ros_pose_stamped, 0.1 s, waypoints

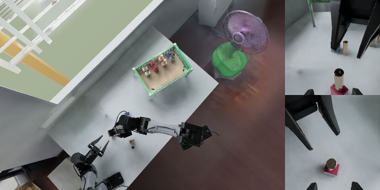R 259 112 103, 10 76 -64, 99 -12 2, 43. L 248 195 90, 43 -88 -19, -90 -42 -5, 47. Camera 194 -35 1322, 15 -8 -99, -46 -89 0
right_pose: {position: {x: 0.2589, y: 0.1122, z: 0.1030}, orientation: {x: -0.675, y: -0.605, z: -0.321, w: 0.275}}
right_gripper: {position: 0.0427}
left_pose: {position: {x: 0.2478, y: 0.1948, z: 0.0901}, orientation: {x: 0.643, y: -0.428, z: 0.547, w: 0.324}}
left_gripper: {position: 0.0466}

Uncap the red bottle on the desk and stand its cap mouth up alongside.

right_pose: {position: {x: 0.2587, y: 0.1126, z: 0.1009}, orientation: {x: -0.676, y: -0.606, z: -0.318, w: 0.272}}
right_gripper: {position: 0.0435}
left_pose: {position: {x: 0.2479, y: 0.1956, z: 0.0902}, orientation: {x: 0.645, y: -0.426, z: 0.547, w: 0.321}}
left_gripper: {position: 0.0470}
